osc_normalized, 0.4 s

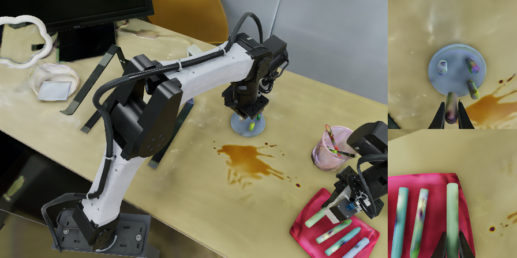R 97 -119 55, -27 49 -83, 78 62 11, 14. L 332 77 62, 9 -8 -99, -64 -77 0, 14. Camera -75 148 695, 48 8 -87, 9 -100 -4

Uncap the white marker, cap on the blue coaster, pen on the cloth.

[0.001, 0.002, -0.025, -0.012, 0.007, -0.011, 1.00, -0.002, 0.001, -0.052, 0.004, 0.000, -0.002, 1.00]
